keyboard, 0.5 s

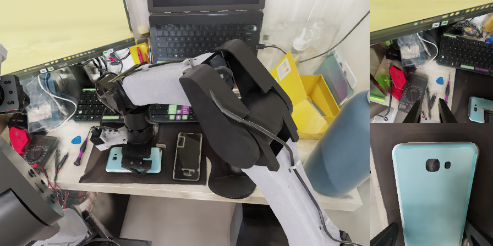R -140 540 337, -12 99 -5, 3 5 100, 88. L -380 355 374, -9 78 63, 99 -1 16, 24. Camera 561, -4 77 64, 100 5 0

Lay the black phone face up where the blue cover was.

R> r27 w1 i2 j3
